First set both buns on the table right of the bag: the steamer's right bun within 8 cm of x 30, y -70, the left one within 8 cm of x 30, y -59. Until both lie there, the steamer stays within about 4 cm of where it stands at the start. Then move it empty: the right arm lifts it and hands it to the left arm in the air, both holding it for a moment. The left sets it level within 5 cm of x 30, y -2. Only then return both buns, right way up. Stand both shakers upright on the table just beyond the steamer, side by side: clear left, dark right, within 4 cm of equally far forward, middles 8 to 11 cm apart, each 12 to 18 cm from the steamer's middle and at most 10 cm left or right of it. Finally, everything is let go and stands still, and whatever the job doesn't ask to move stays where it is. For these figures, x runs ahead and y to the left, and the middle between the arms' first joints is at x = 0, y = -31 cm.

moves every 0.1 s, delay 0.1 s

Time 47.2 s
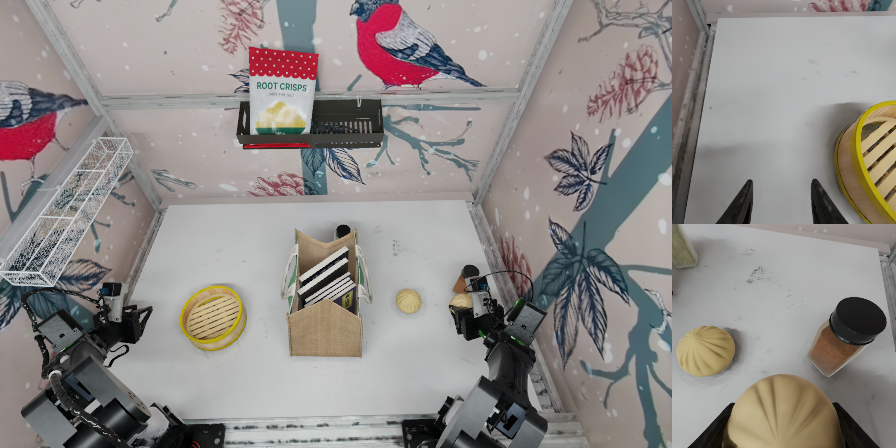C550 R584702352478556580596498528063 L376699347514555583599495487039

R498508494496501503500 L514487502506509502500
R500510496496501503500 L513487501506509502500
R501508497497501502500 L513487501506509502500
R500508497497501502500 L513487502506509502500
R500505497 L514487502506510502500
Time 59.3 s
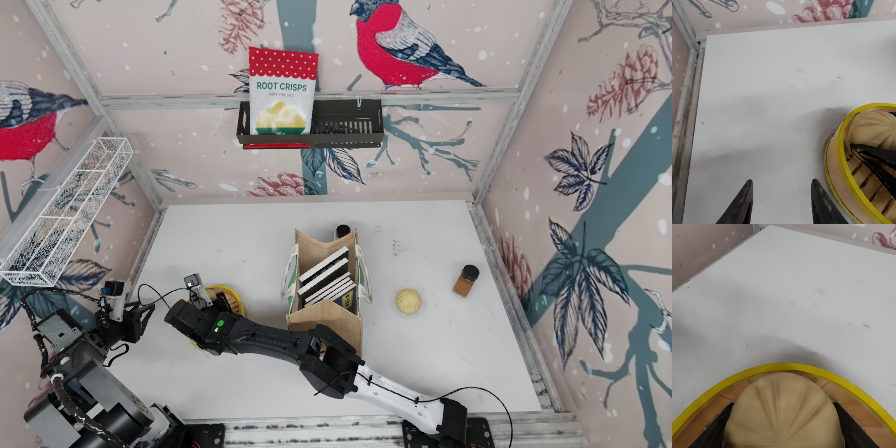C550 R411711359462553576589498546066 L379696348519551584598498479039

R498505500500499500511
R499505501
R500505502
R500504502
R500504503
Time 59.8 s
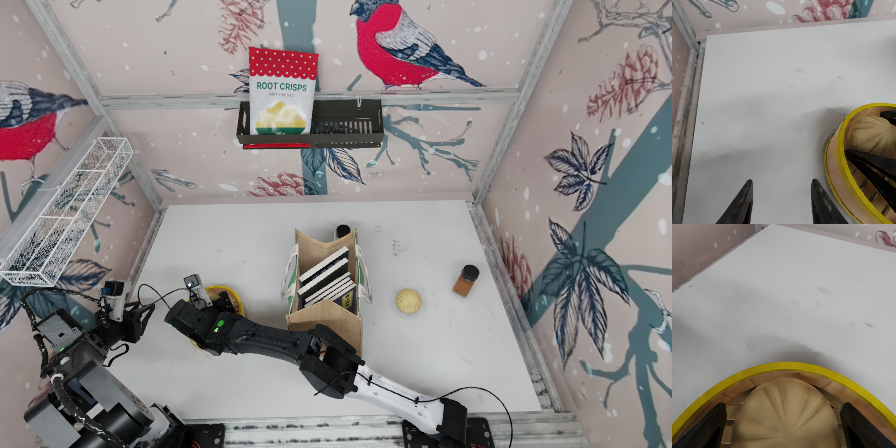C550 R411711359461554575588498547079 L379696348519551584598498479039

R500502503
R500502503
R500502503
R500502503
R500502503
R500502503
R500502503
R500502502
R500503501
R500502501
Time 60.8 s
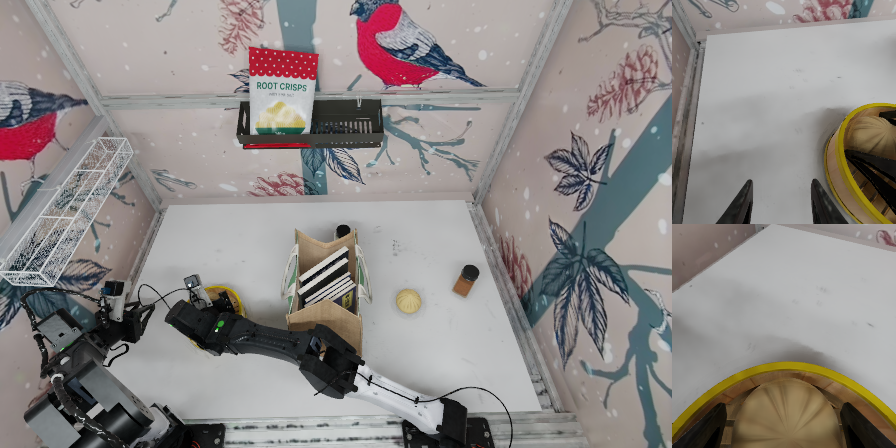C550 R411712359461554575588499547079 L379696348519551584598498479039

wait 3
R503494497500500498500
R506488493499500497500
R510467488499499497500
R514445485499498498500
R517412484501494502500
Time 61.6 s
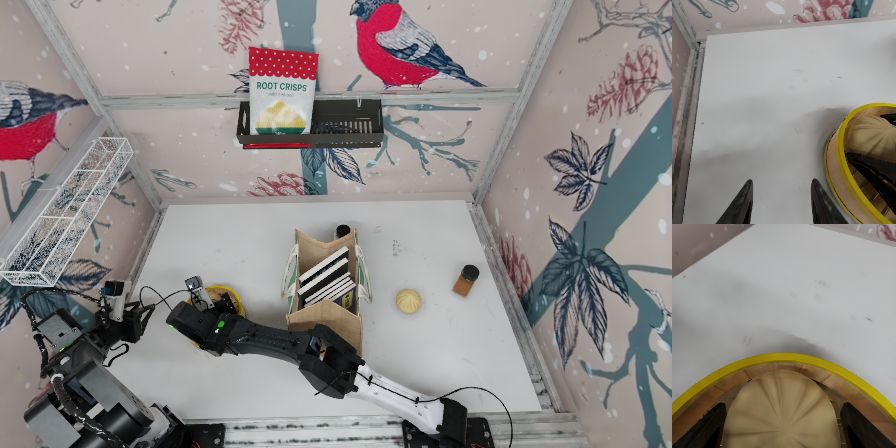C550 R413713358463556574588495547079 L379696348519551584598498479039

R518385485502490507500
R528381485502488506500
R537390486501488503500
R549409487499490499500
R557425490496492496500
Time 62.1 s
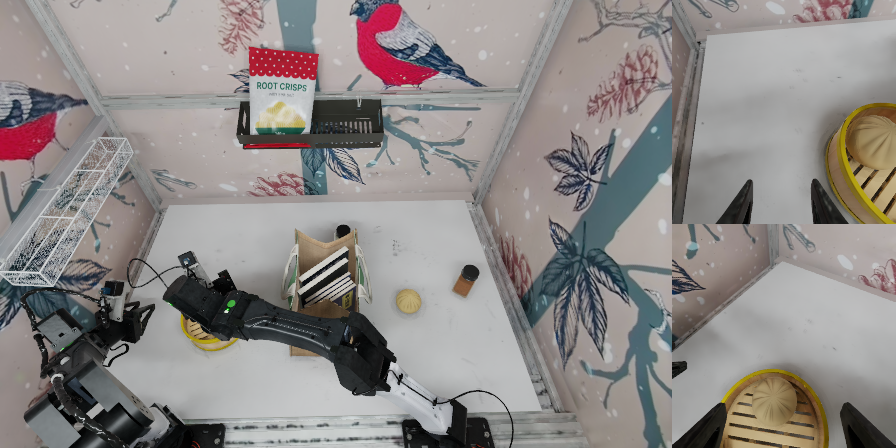C550 R422675353452553570582500557079 L379696348519551584598498479039

R570441493493495494500
R579448494491497493500
R589466496488500493500
R593479498486503494500
R596496498485504492500
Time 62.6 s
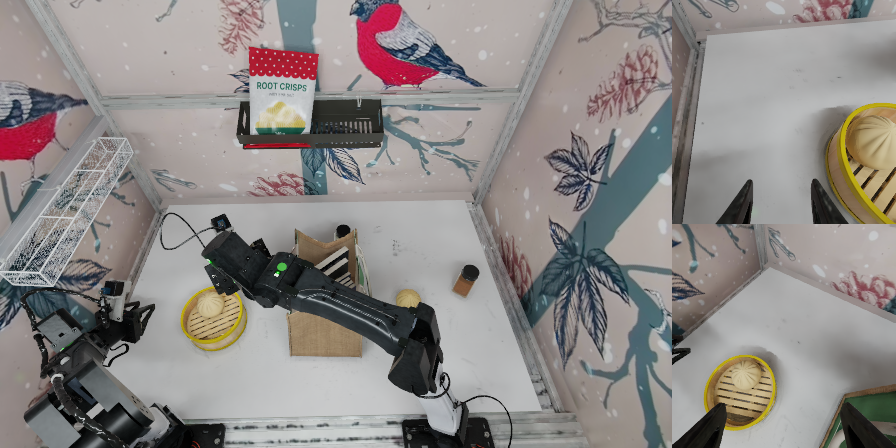C550 R449652354453560565582501558079 L379696348519551584598498479039

R594504498486504492500
R592506495487502494500
R591503493488501496500
R589497492490499498500
R586493490492498500500
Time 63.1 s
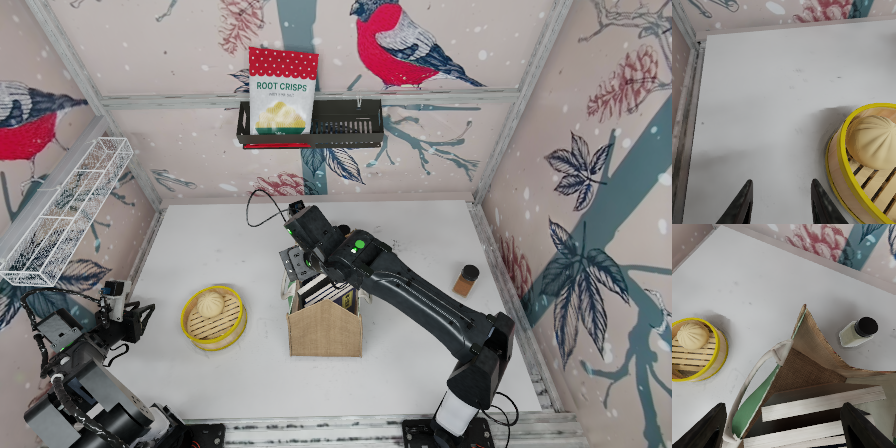C550 R488654359465573558587503549079 L379696348519551584598498479039

R584493488494495501505
R581493485496493501505
R579496486498492502500
R576499487500492502500
R570516492500493501500
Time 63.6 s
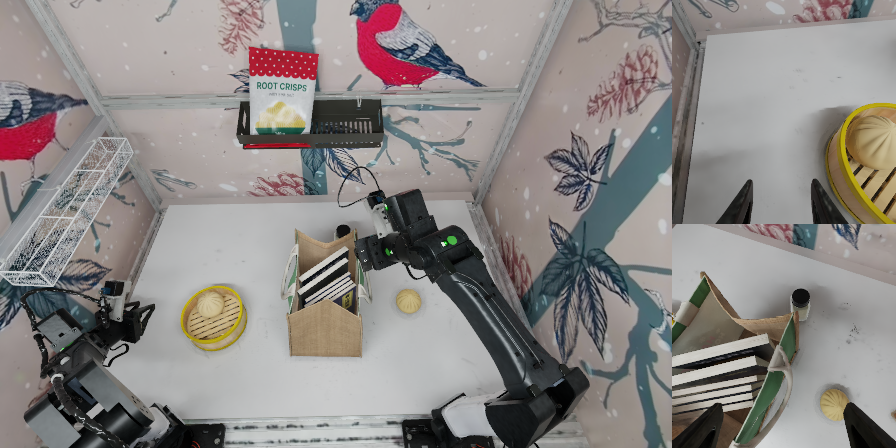C550 R527651361467575558590506543084 L379696348519551584598498479039

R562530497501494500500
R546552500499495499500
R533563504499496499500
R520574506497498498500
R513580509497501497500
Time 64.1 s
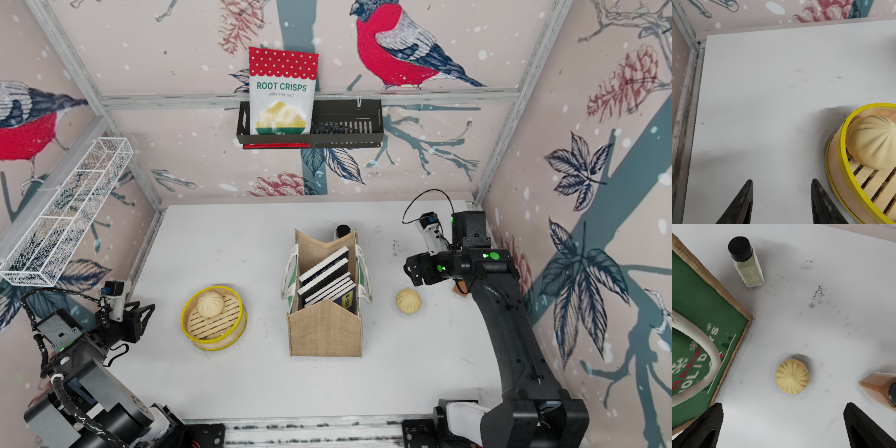C550 R553670361472580553592507537084 L379696348519551584598498479039

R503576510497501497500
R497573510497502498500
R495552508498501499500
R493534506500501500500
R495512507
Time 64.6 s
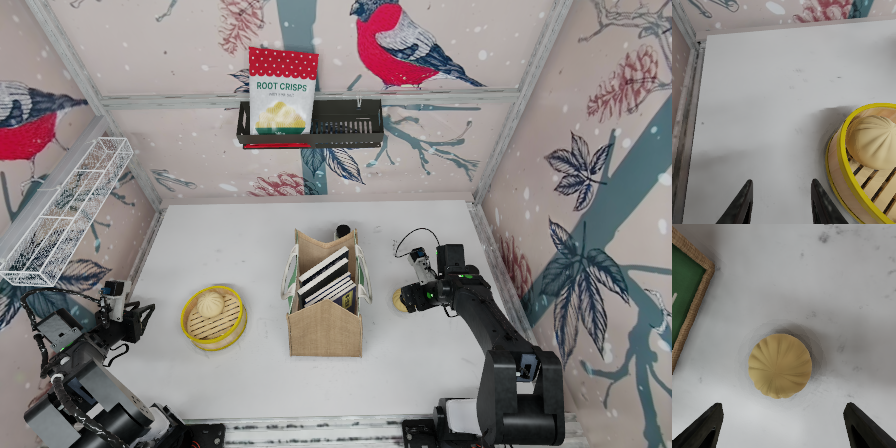C550 R555706360476588541593509536084 L379696348519551584598498479039

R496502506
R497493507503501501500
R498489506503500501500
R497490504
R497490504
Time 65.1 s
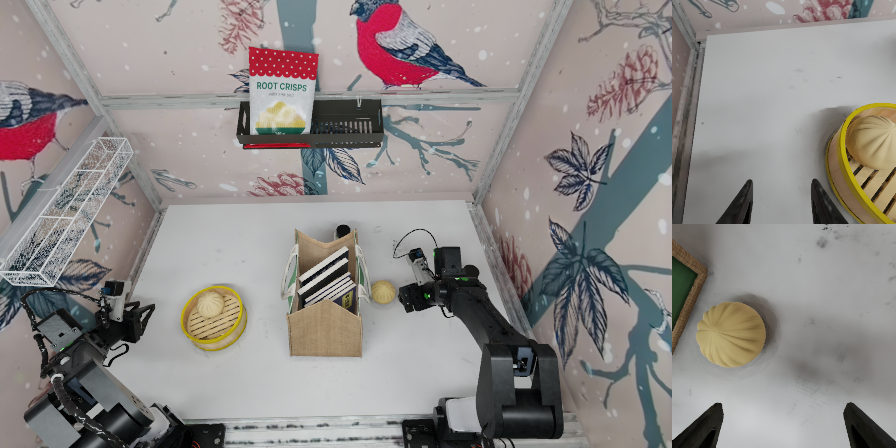C550 R555708362476586544593507536084 L379696348519551584598498479039

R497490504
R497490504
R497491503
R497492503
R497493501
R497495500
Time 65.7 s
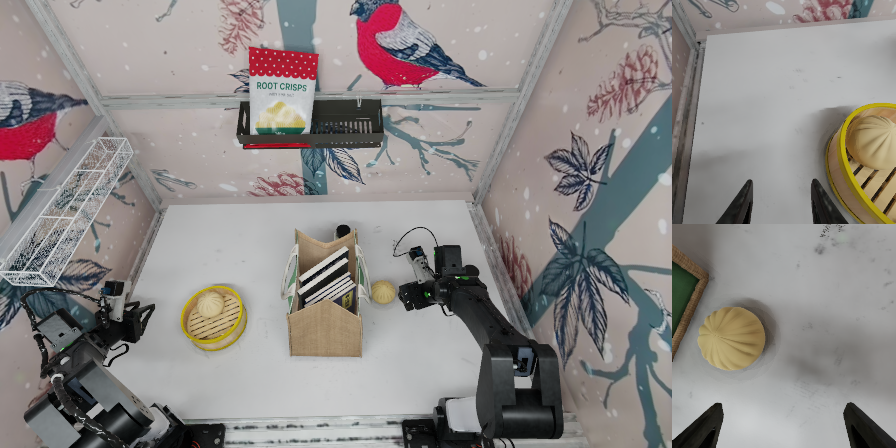C550 R555707363476586545593507536084 L379696348519551584598498479039

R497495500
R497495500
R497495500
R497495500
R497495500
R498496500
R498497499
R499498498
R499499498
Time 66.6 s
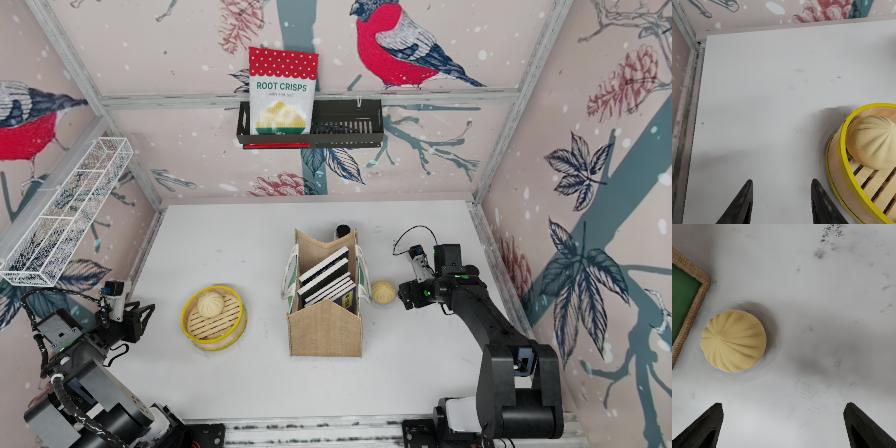C550 R555706363476586546593507536084 L379696348519551584598498479039

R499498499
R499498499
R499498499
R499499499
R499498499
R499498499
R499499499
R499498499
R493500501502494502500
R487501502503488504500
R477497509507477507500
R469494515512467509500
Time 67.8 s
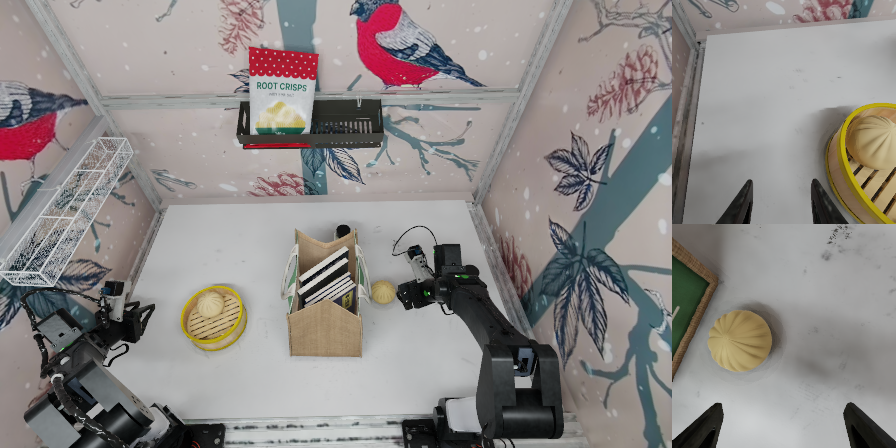C550 R553706363474585545592508538084 L379696348519551584598498479039

R464496517513461512500
R461497515513457513500
R463506516512463512500
R466514516512469510500
R475527508506482505500
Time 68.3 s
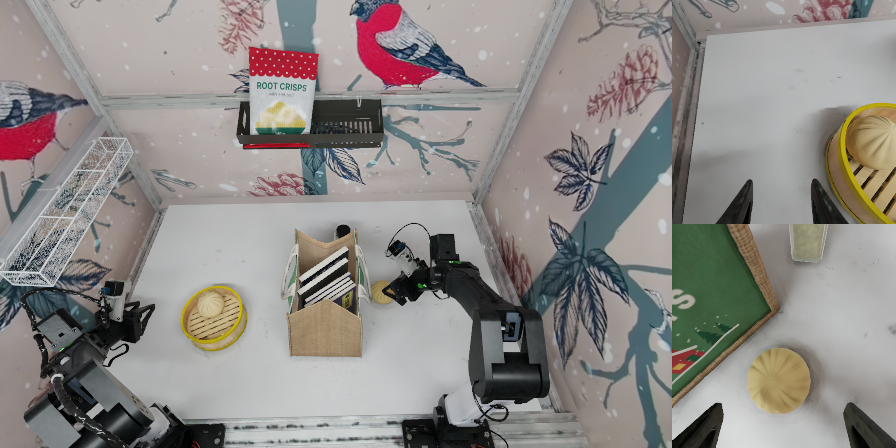C550 R540706370444575536565513575084 L379696348519551584598498479039

R483536502502491502500
R487533500501496501500
R490533498
R492530497498499500500
R493528496497499500500
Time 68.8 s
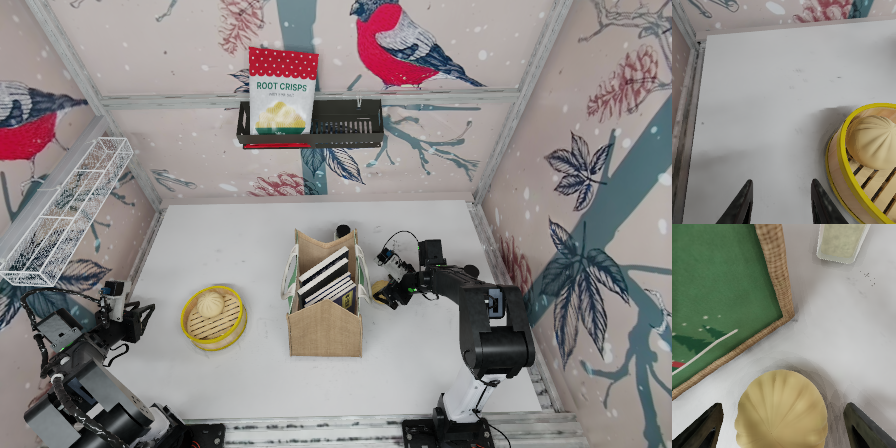C550 R534717372439573532557512582084 L379696348519551584598498479039

R496522495497500500500
R499518494497500500500
R501514493497501500473
R501513493497500500473
R501513492496500500486
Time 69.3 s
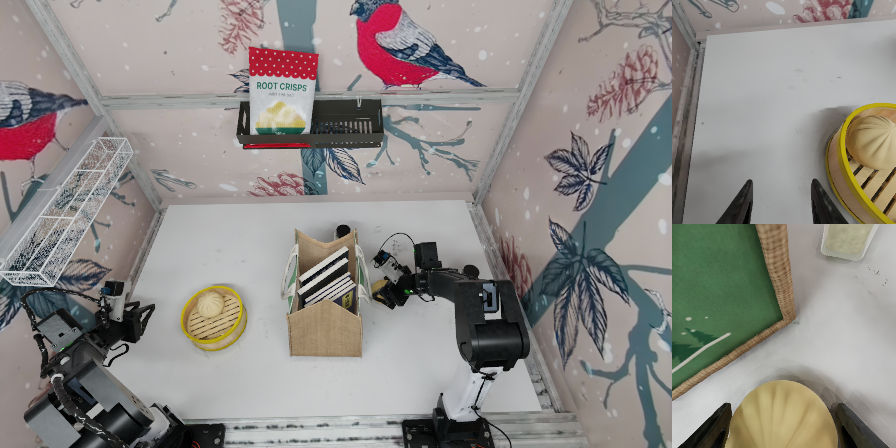C550 R533719373439572532556511582066 L379696348519551584598498479039

R500513492496500500500
R501513492496500500500
R501513492496500500500
R501513492496500500507
R501513492496500500500
R500513492496500500500
R501512492496500500500
R503498490496500500500
R505486488496499499500
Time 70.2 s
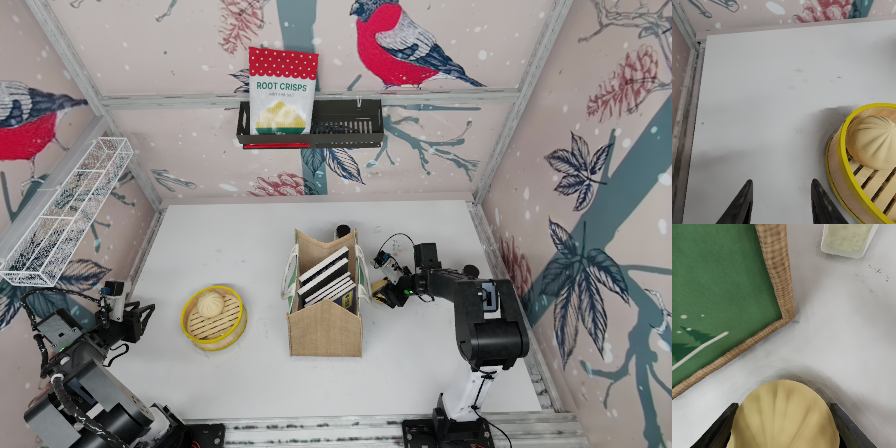C550 R533720373439572532556511582061 L379696348519551584598498479039

R511465486497499498500
R516446486
R517441494504499498500
R515448498506499498500
R508472494503498499500
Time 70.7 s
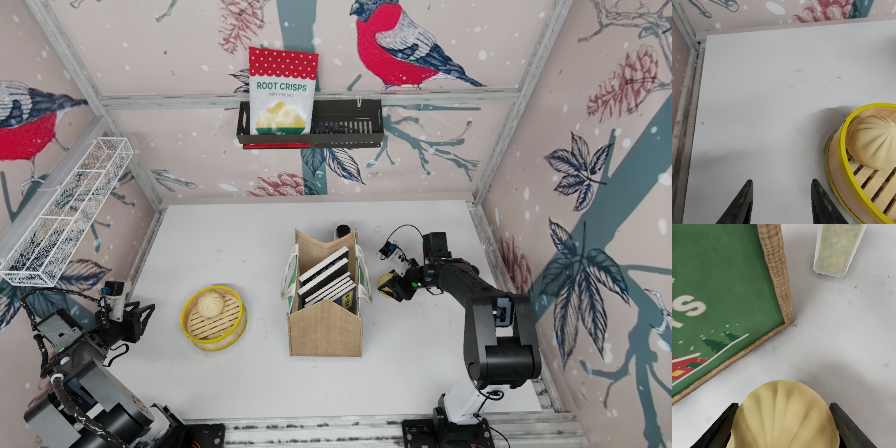C550 R537706371440573533557510582061 L379696348519551584598498479039

R504488492
R502497493499499500500
R500500496499500501500
R500499497
R500499497
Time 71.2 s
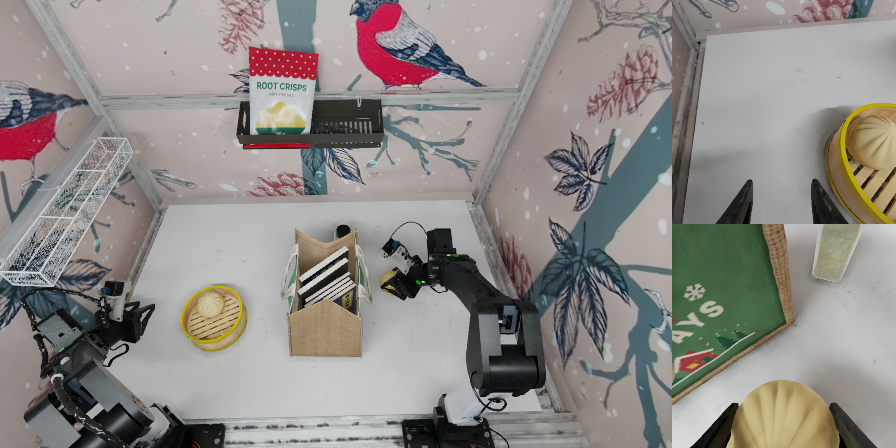C550 R538703370440574532556510582061 L379696348519551584598498479039

R501499497
R501499497
R501499497
R500499498
R500498498
R500497498
R500497499
R500497499
R500497499
R500497499
R500497499
R502490494499500501500
R504482490498501501500
R509460483497502502500
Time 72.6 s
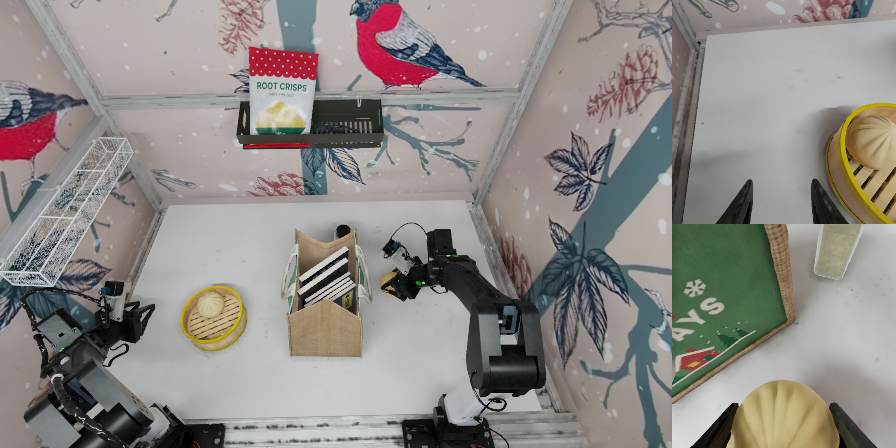C550 R538704369440574531556511582061 L379696348519551584598498479039

R512440479498503502500
R514422477498506502500
R513416472497508501500
R506418468496509500500
R500423465494509499500
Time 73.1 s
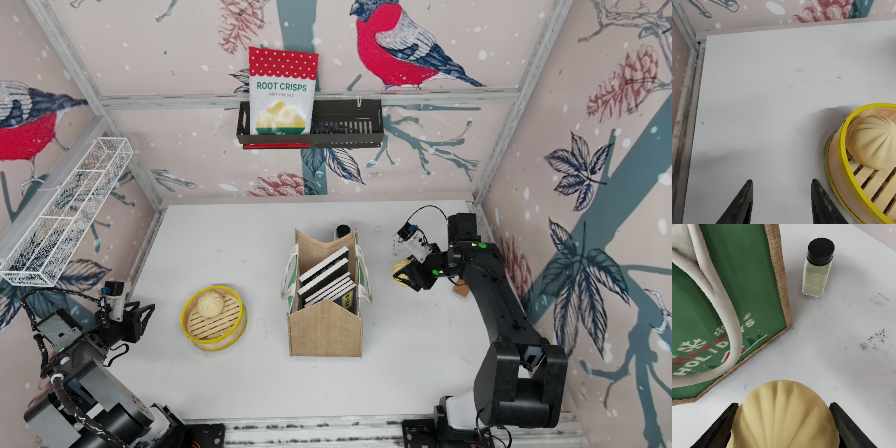C550 R543678364442572538562509578061 L379696348519551584598498479039

R486430466495510498500
R474435469496510497500
R453449474499509498500
R442459481501510498500
R433477485500511498500
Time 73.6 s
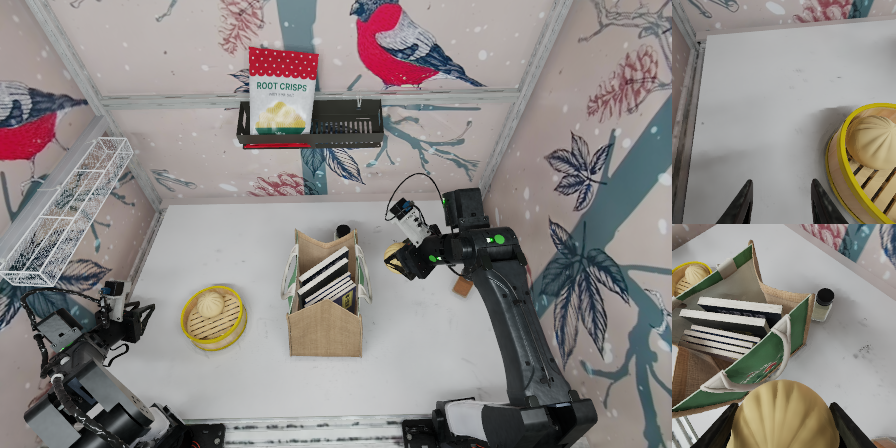C550 R531649353445572542565506575061 L379696348519551584598498479039

R430486492499512498500
R429490494501514499500
R427491495502514500500
R426492491504514502500
R425490489506514503500
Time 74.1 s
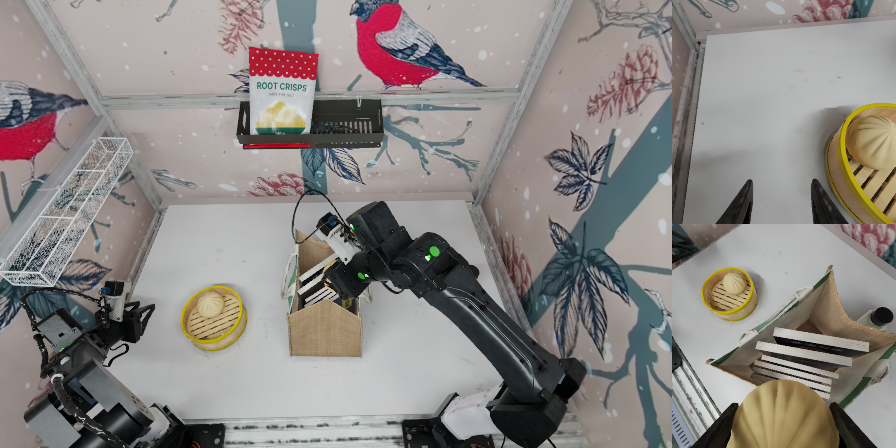C550 R498646340447576538564506577061 L379696348519551584598498479039

R424493488506513504500
R422495487506512504500
R422505491505512504500
R421512494505511504500
R424526502504511503500
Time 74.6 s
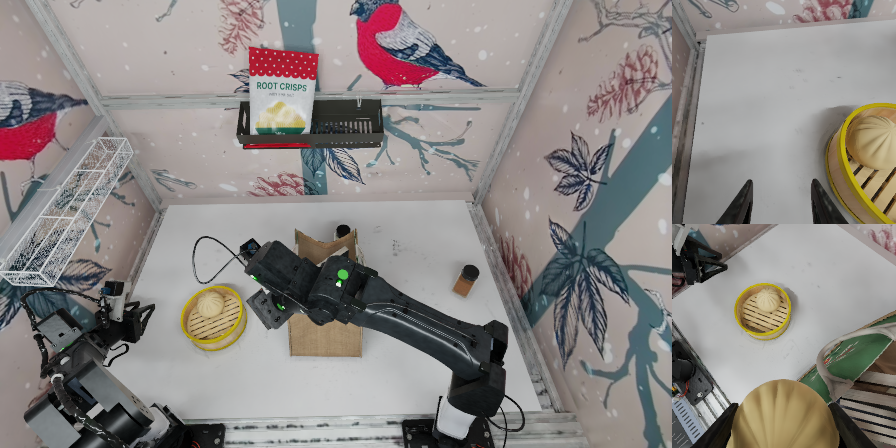C550 R468648328448576540565504576061 L379696348519551584598498479039

R426535508503510503500
R433545517502510502500
R438550523502510502500
R446555530501510501500
R452559535500509501500
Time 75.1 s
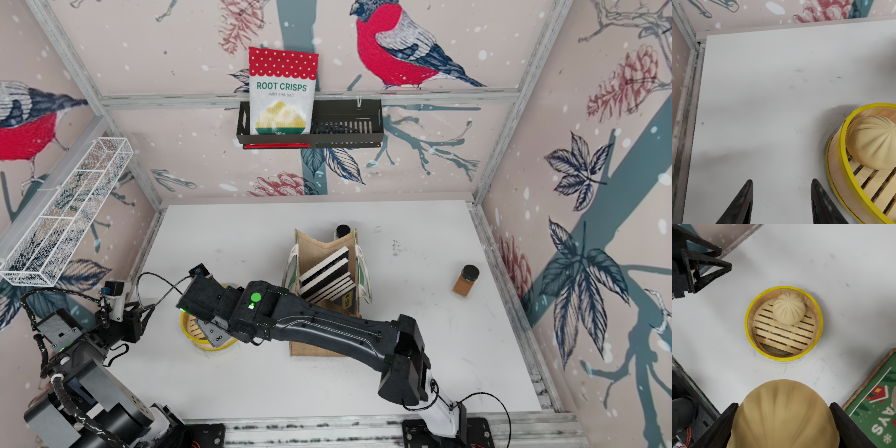C550 R438671329455579542571503570061 L379696348519551584598498479039

R460558536500508501500
R466556536500507501500
R474540529501505502500
R479526522502503503500
R487509513503502503500
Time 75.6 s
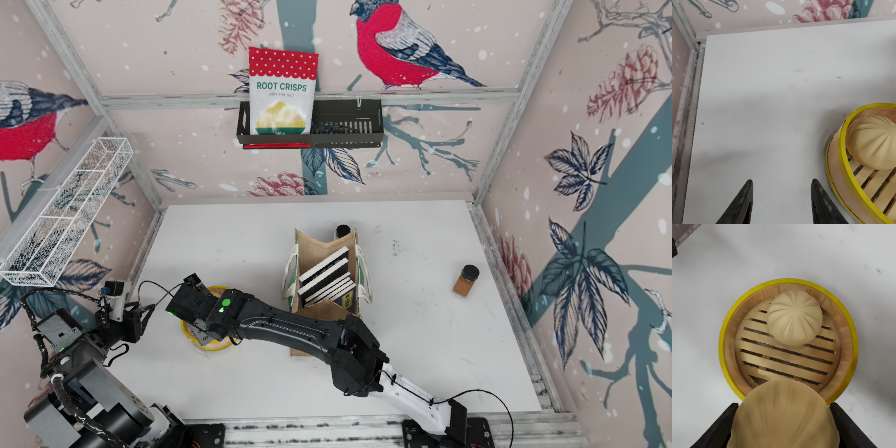C550 R426695338461583541575503566061 L379696348519551584598498479039

R490498510503501504500
R493494504503501503500
R496495502503501502500
R497496502503501501500
R497496503503501501500
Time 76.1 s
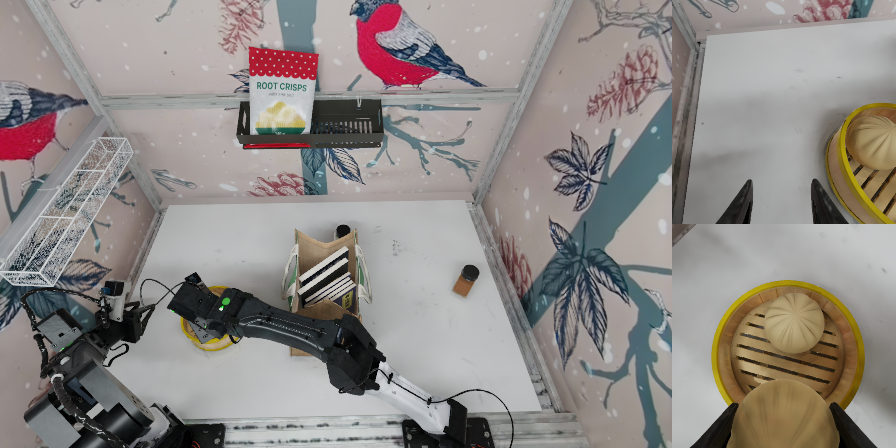C550 R425698340461583541576504565061 L379696348519551584598498479039

R497496502503501501500
R497496503503501501500
R497496503503501501500
R497496503503501501500
R497496503503501501500
R497496503503501501500
R497496503503501501500
R497496503503501501500
R497497502503501501500
R498500501
R498502500
R499503500
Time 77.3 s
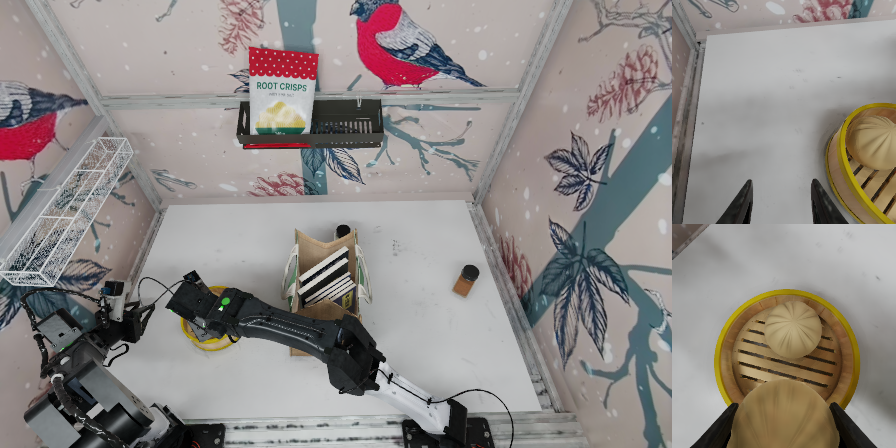C550 R424696341460581543576503565061 L379696348519551584598498479039

R500503500
R500503499
R500503499
R500503499
R500504499
R500504499
R495507504502501500500
R491510508505502500500
R487518511506503500500
R485527511506503499500
R490536507504502497500
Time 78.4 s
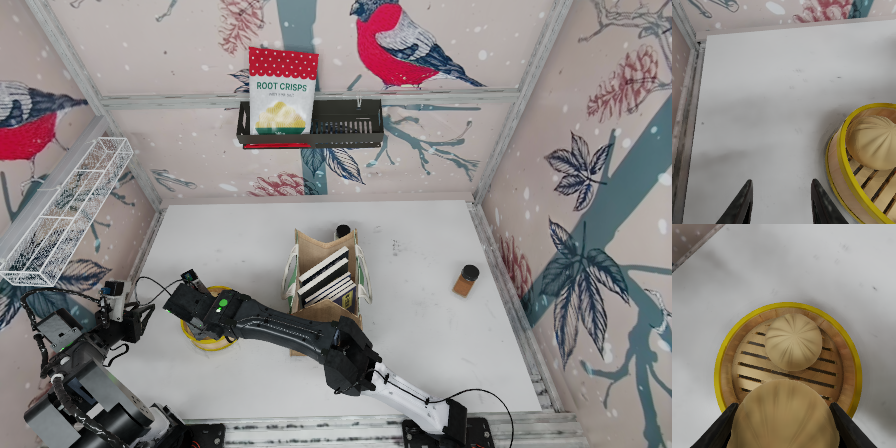C550 R421697343460578548578502563061 L379696348519551584598498479039

R495539505502502497500
R499534503501501497500
R500530503
R500527503500501498500
R502528503
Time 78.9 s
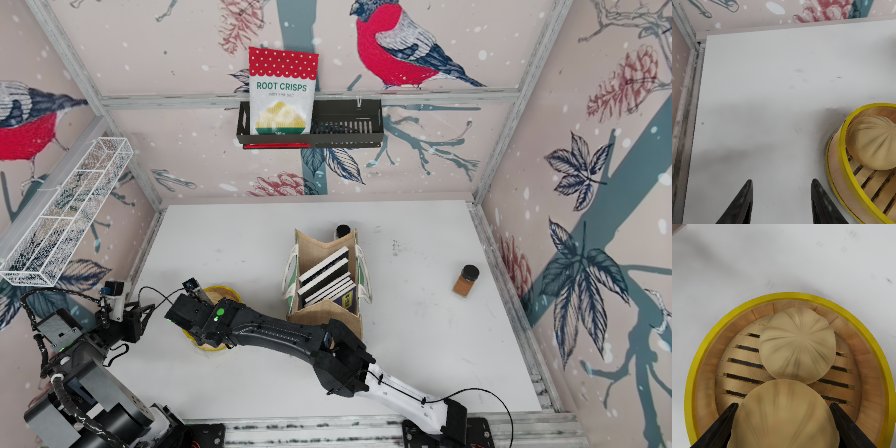C550 R419707344462578550579499562061 L379696348519551584598498479039

R502523503
R504521502499500497500
R502509501498500499518
R501505499498499499518
R501505499498499499511
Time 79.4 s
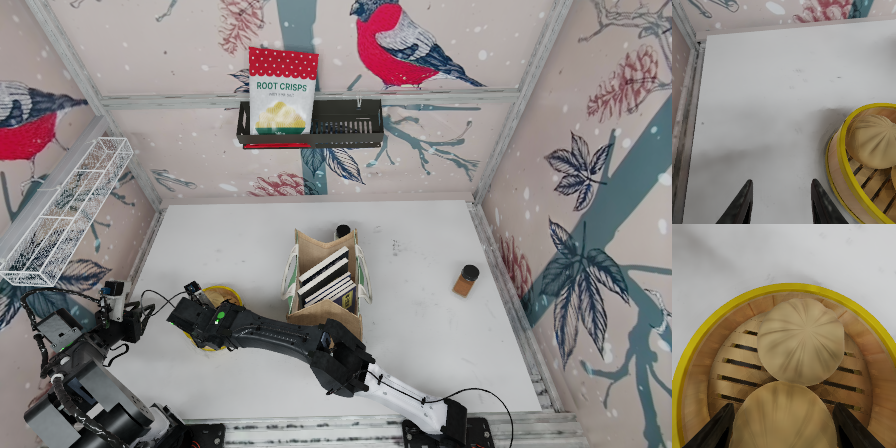C550 R419711344462578550579499562073 L379696348519551584598498479039

R501505499
R501506499
R502506499
R502507499
R502507499
R502507499
R502507499
R502507499
R502507499
R502507499
R502507499
R502507499
R505493498498500499500 L499502500499499500500
R509479498499501498500 L497503499498499501500
R514454495502503500500 L497503499
R517431494506505502500 L497503499
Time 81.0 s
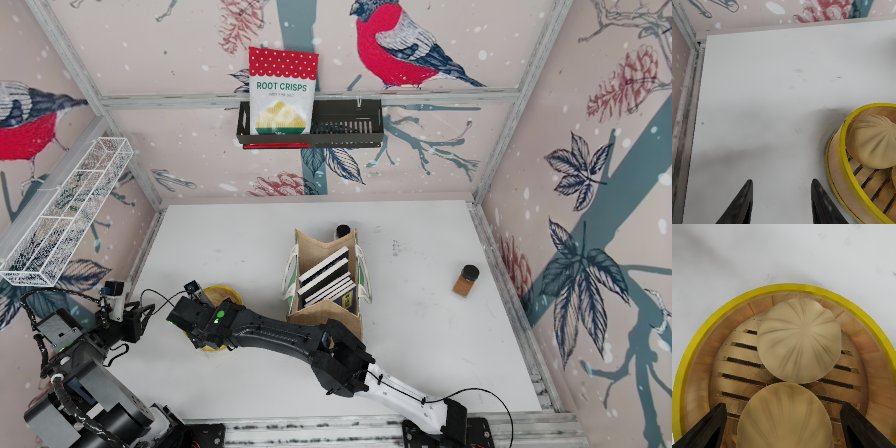C550 R419709344462578550579498562079 L379696348519551584598498479039

R526416485510508505500 L497502499
R531400479514510510500 L497502500
R542395475516511511500 L498501500
R547398476516512511500 L498501500
R556410483515513509500 L504501505502502500500
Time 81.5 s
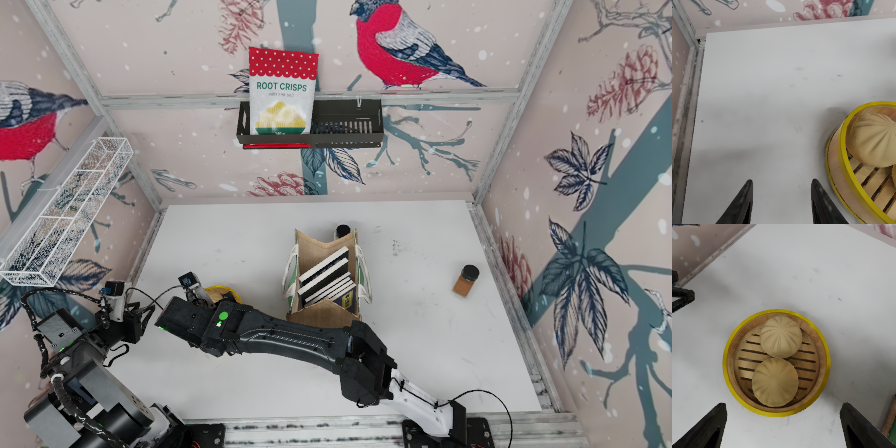C550 R428680336461569561582496556079 L379696347519552584598498480039

R565423488514514506500 L511500511505505500500
R578439496511514503500 L530499523509513498505
R585446501509514503500 L548500531511519495505
R590460510506512503500 L563496539512526493508
R591471516504510503500 L568490545512530493505
